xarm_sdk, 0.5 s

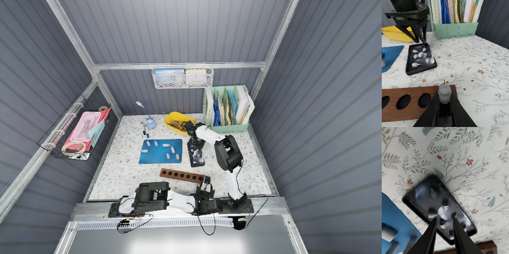R 366 -111 60, 13 -9 -99, -48 -88 1, 27. L 142 -156 44, 92 -24 -32, -25 -97 0, 19. Camera -130 -60 892, 63 -1 -77, -3 -100 -1
right.set_servo_cartesian([366.4, -111.0, 59.5, 179.3, -9.2, -28.5])
right.set_gripper_position(247)
left.set_servo_cartesian([141.6, -155.8, 43.7, 179.8, -71.2, -14.5])
left.set_gripper_position(177)

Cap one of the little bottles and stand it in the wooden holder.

right.set_servo_cartesian([366.5, -111.3, 59.6, 179.3, -9.3, -28.5])
right.set_gripper_position(252)
left.set_servo_cartesian([140.4, -155.8, 37.2, 180.8, -70.3, -16.1])
left.set_gripper_position(135)
